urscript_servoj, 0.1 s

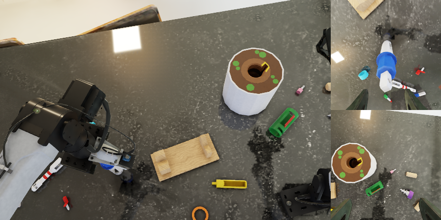R joints -14 77 99 -84 -6 -12, 274 -395 324, 48 -1 -88, 0 -100 1, 92. L joints -37 90 84 -84 -1 84, 216 187 190, 2 0 -100, -86 52 -1, 52. Camera 5 8 844, 39 -2 -92, -24 -97 -8
servoj([-0.2419, 1.3441, 1.7328, -1.4690, -0.1077, -0.2145]) # right
rq_move(0) # right
servoj([-0.6509, 1.5622, 1.4693, -1.4666, -0.0128, 1.4668]) # left
rq_move(112) # left

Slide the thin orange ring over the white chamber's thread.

servoj([-0.6519, 1.5581, 1.4689, -1.4676, 0.0104, 1.4741]) # left
rq_move(111) # left
